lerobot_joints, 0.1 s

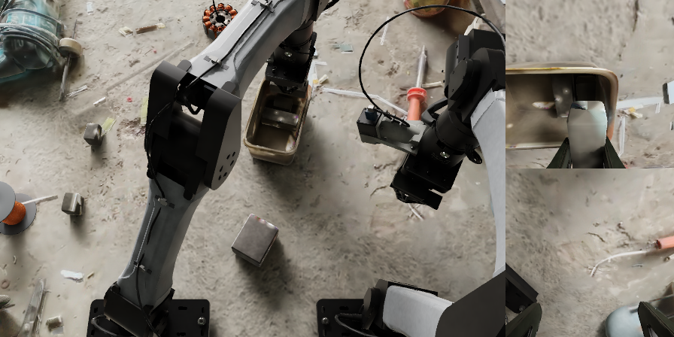R joints -13 79 65 -77 0 -72, 214 -237 149, -1 0 -100, 86 -50 -1, 88. L joints -30 137 132 -82 0 -105, 409 -51 105, 3 -3 -100, 96 -27 4, 27. Camera -2 9 724, 36 1 -93, 0 -100 -1
{"right_j1.pos": -12.6, "right_j2.pos": 79.2, "right_j3.pos": 65.1, "right_j4.pos": -76.7, "right_j5.pos": 0.1, "right_j6.pos": -72.3, "right_grip.pos": 96, "left_j1.pos": -30.3, "left_j2.pos": 137.4, "left_j3.pos": 131.7, "left_j4.pos": -81.8, "left_j5.pos": 0.4, "left_j6.pos": -104.5, "left_grip.pos": 29}

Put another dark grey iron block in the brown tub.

{"right_j1.pos": -12.6, "right_j2.pos": 79.2, "right_j3.pos": 65.1, "right_j4.pos": -76.7, "right_j5.pos": 0.1, "right_j6.pos": -72.3, "right_grip.pos": 97, "left_j1.pos": -30.3, "left_j2.pos": 137.3, "left_j3.pos": 131.1, "left_j4.pos": -83.8, "left_j5.pos": 0.7, "left_j6.pos": -104.5, "left_grip.pos": 0}
